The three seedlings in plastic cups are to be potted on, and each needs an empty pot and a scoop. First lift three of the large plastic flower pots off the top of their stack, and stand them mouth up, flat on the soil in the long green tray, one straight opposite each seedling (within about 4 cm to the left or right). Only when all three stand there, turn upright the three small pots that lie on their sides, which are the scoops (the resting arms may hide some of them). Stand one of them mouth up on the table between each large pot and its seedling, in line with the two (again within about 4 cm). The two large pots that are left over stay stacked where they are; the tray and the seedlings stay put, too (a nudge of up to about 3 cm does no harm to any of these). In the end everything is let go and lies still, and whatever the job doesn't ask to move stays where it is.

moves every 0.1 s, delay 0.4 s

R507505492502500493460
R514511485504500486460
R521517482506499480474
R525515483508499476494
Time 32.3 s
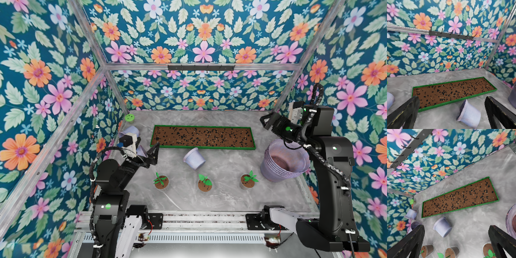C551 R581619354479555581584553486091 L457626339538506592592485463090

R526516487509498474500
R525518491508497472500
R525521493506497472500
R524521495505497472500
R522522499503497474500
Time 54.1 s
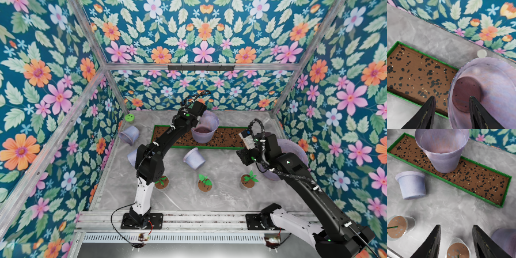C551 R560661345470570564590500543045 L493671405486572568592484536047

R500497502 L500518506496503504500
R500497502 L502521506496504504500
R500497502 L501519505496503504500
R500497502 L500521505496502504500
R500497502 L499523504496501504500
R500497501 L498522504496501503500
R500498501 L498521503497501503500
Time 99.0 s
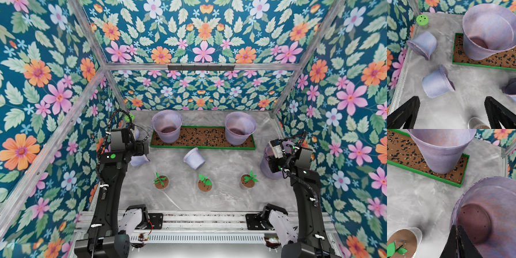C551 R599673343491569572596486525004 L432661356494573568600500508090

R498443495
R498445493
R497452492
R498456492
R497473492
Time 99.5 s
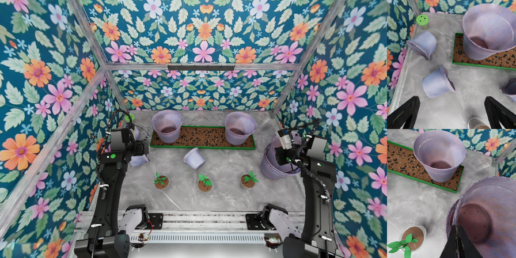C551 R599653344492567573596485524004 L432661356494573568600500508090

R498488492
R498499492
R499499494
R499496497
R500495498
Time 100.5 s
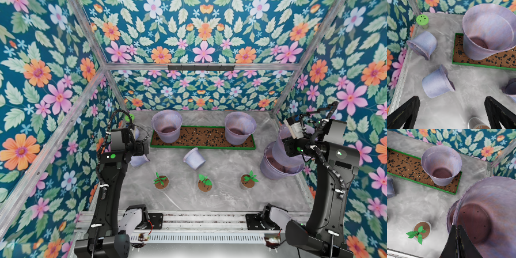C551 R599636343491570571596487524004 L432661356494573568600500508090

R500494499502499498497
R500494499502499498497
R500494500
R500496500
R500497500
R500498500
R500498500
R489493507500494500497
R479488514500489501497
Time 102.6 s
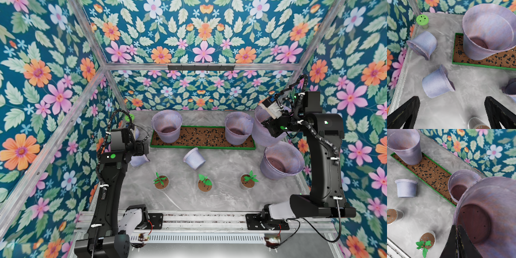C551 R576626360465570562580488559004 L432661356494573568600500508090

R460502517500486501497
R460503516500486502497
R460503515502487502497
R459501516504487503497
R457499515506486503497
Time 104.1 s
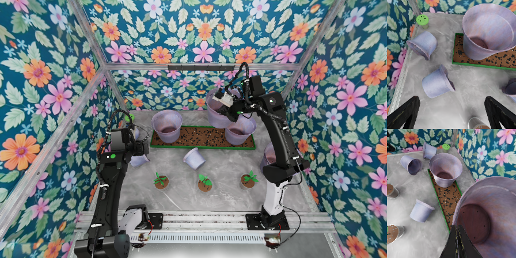C551 R530627377433562542539481590004 L432661356494573568600500508090

R474540510500489499497
R478542509500490499497
R480544508499491499497
R485544508499492500497
R489540508500493502497
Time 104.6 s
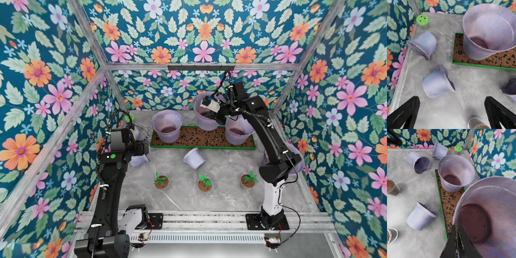C551 R518639379429563532524479595004 L432661356494573568600500508090

R491529507501494503497
R493523506501496502497
R493515506501497502497
R495517505
R496519503498499500497
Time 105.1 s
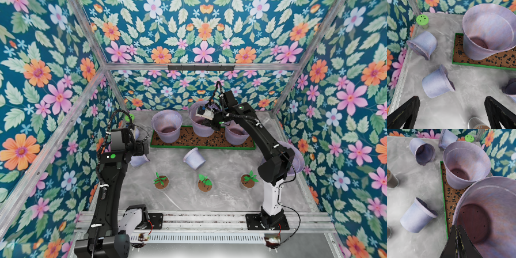C551 R514657381429567523516483597004 L432661356494573568600500508090

R497521503497499500497
R497518503497499500497
R498519502497500499497
R498521502497500499497
R498521502497500499497
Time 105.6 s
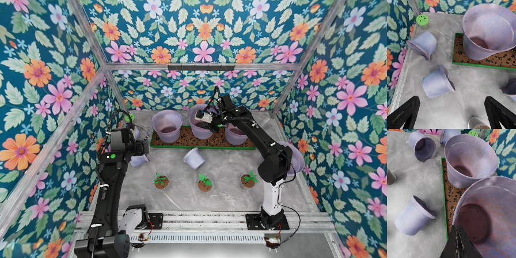C551 R513662382429567522514483598004 L432661356494573568600500508090

R498520502497500498497
R498517502
R498515502
R499513502
R499512502
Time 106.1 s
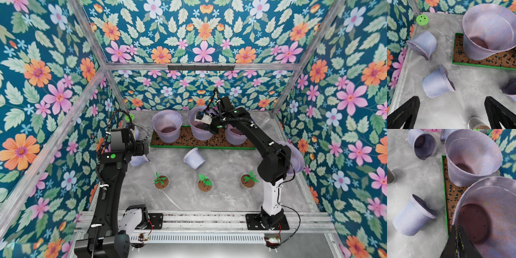C551 R513666382429568520514485598004 L432661356494573568600500508090

R499512501
R499512501
R499512502
R499512502
R499512502
R499512502
R499512502
R499511501
R499508500
R499503500
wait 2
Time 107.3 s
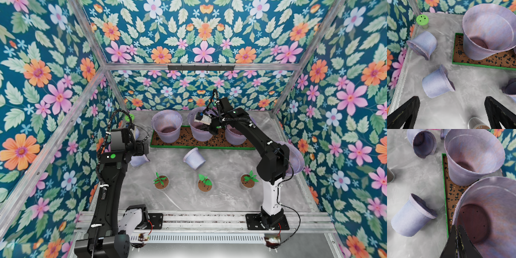C551 R513668382430568519513486598004 L432661356494573568600500508090

hold
R501506500499500501497
R503511500498499502497
R503516499498499502497
R502513500
R501509501
R500503501501499503497
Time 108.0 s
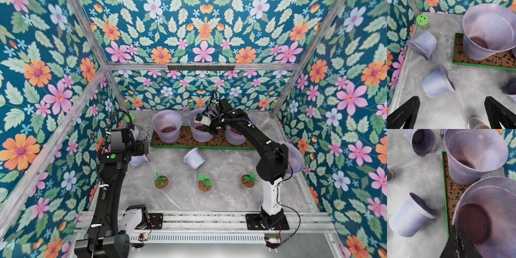C551 R513671383430569519513487598004 L432661356494573568600500508090

R501502499
R502503498
R502505497498500500497
R502507496
R503507495497501499497
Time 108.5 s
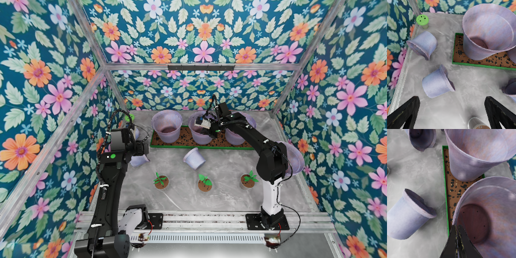C551 R513677383430569518513487598004 L432661356494573568600500508090

R503507495497501499497
R504506494496501498497
R504505494496501498497
R504505493496501498497
R504505493496501498497
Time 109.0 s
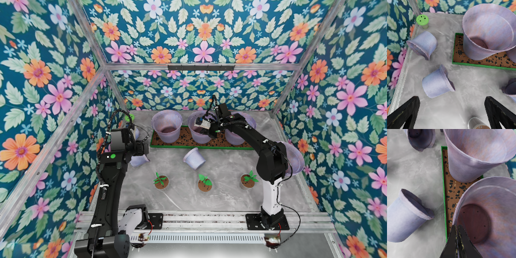C551 R513678384429568519512485598004 L432661356494573568600500508090

R504505493496501498497
R504505493496501498497
R504506493496501498497
R504505494496501498497
R504505494496501498497
R504505494496501498497
R504505494496501498497
R504505494496501498497
R504504493496501498540 L511504504493498496500
R504502493496501498540 L523508509486497493500
R504487493498501499540 L533509513481496491500
R502466495503501502540 L534510512480493491500
R503450495506501504540 L528513505480491492500
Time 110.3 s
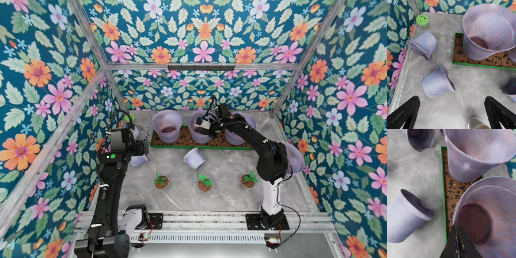C551 R513679384429568519512485598010 L432661356494573568600500508090

R503435495509502505523 L524509500483490494500
R503427494510502506507 L519508499485491495500
R508431487508508504500 L524509499485493494500
R515441479504513503500 L528511499484494492500
R514458481501512502500 L522508497488496493500
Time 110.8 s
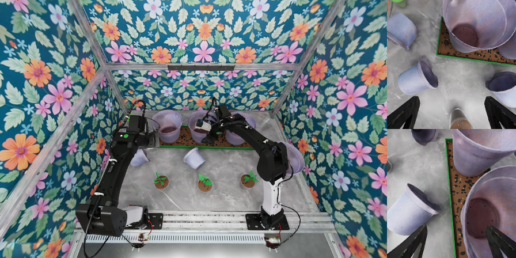C551 R515679381432572516512490599086 L446666363502587550599492510090

R516466479500514502500 L526509497486495493500
R519472480499517502500 L530510497484494493500
R526480475497519501500 L538512500482493492500
R529478473497519501500 L540517497481492492500
R531479473498519501500 L538518491480491493500
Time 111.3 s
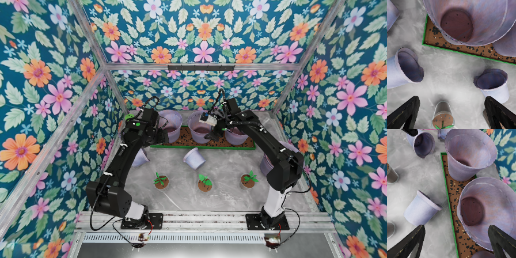C551 R520660375433569527522484596090 L455670366507593536598486517090

R532483474497519501500 L538515489481490493500
R533488474497519501500 L539513486482489492500
R533490474497519501500 L538514484483489491500
R533490473498519501500 L538516484485489490500
R534489474498519501500 L538517487487489490500
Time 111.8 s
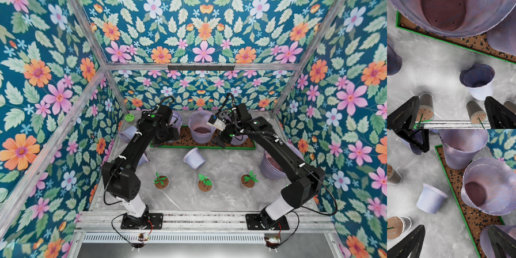C551 R530657364441573536542489590090 L470675368513597519595482526090

R534486474500519502500 L539518487487489489500
R534485474501519502500 L539520486486490489500
R534484474502519503500 L537525482484490489500
R534483474502518503500 L536527480482489489500
R534485474502518503500 L532530479482489489500
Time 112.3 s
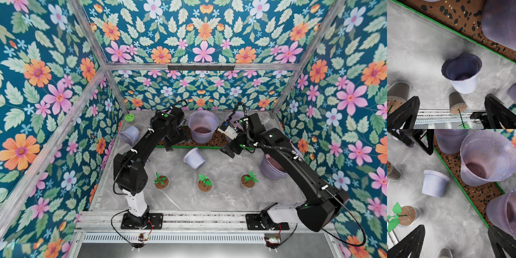C551 R542656351451576542559493580090 L485681364523597507589476538090

R534488473501519503500 L529530481482489489500
R533496476498519502500 L520530484484490493500
R530502480496518501500 L513527488487492496500
R524504486495516500500 L507522490490494499500
R518509492494514499500 L504515491492497500500
